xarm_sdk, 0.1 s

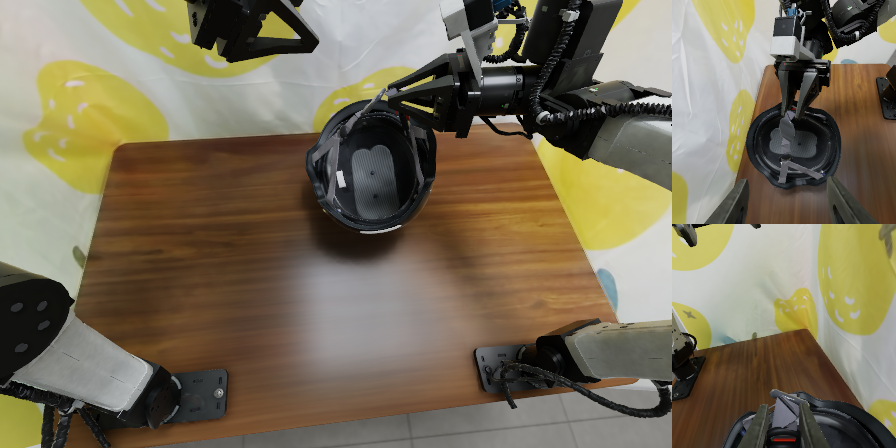R 337 -61 293, 15 98 -15, 98 -17 -13, 21. L 315 60 406, 21 -79 -57, -98 -16 -13, 55. Camera 19 55 580, 43 -7 -90, -8 -100 4
right.set_servo_cartesian([337.0, -61.2, 292.9, -139.7, -78.6, 40.3])
right.set_gripper_position(192)
left.set_servo_cartesian([315.3, 60.3, 406.1, -167.3, -54.1, -90.8])
left.set_gripper_position(494)

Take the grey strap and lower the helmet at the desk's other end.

right.set_servo_cartesian([330.8, -132.9, 326.4, -152.9, -83.7, 39.5])
right.set_gripper_position(0)
left.set_servo_cartesian([309.7, 75.7, 386.7, -172.9, -49.2, -84.6])
left.set_gripper_position(493)
